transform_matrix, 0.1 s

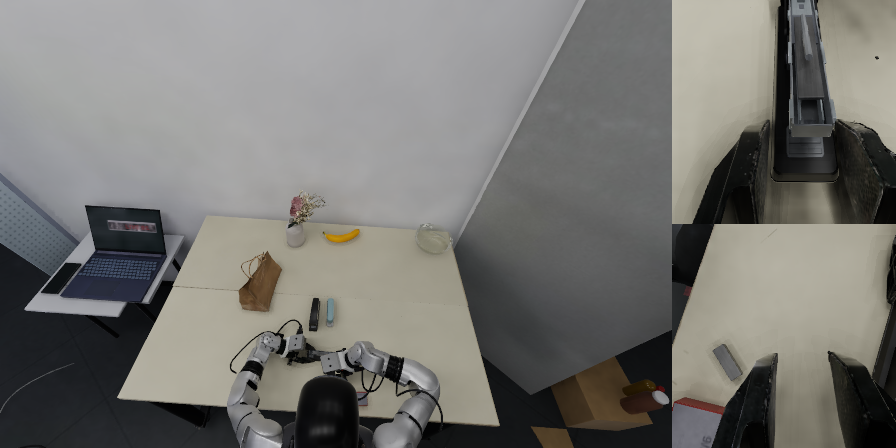R 212 -1 55, -16 52 -84, 95 30 0, 24. L 282 72 9, -2 -86 -50, -100 1 1, 32. Camera -59 -4 1057, 68 2 -74, 5 -100 2
right matrix: -0.254 0.953 -0.165 0.212 0.799 0.303 0.520 -0.001 0.545 0.001 -0.838 0.055; gripper: 0.024
left matrix: 0.002 -1.000 -0.015 0.282 -0.505 0.012 -0.863 0.072 0.863 0.009 -0.505 0.009; gripper: 0.032

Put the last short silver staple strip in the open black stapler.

right matrix: -0.332 0.920 -0.209 0.190 0.782 0.392 0.485 -0.009 0.528 -0.003 -0.849 0.046
left matrix: 0.003 -1.000 -0.016 0.282 -0.505 0.012 -0.863 0.072 0.863 0.011 -0.505 0.009; gripper: 0.000
